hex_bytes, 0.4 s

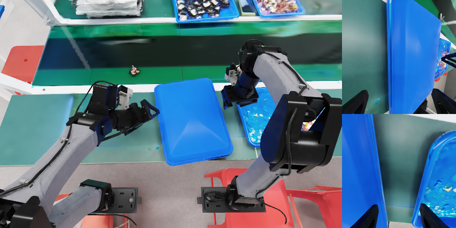R 237 622 326, -1 100 -5, 99 1 17, 61. L -78 602 266, 62 69 36, 70 -70 14, 92. Camera 704, 1 91 42, 100 -1 0

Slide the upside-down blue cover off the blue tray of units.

8067E291F8037F67FE5877FB7D382F809804803000
